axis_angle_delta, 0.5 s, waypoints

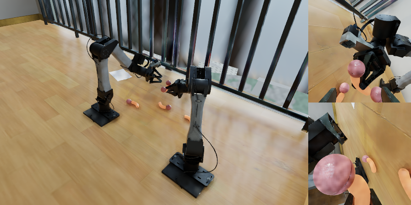R 317 92 113, -33 89 -31, 8 -30 -95, 20. L 338 164 154, 33 -92 -21, -42 -34 84, 61. Camera -545 -564 788, 61 54 -58, 67 -75 1

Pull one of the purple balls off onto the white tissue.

right rotation: 0.01 -0.84 0.54 0.7; gripper: 0.0
left position: 2.1 -5.3 -1.7; rotation: 0.09 0.90 0.42 1.8; gripper: 5.9
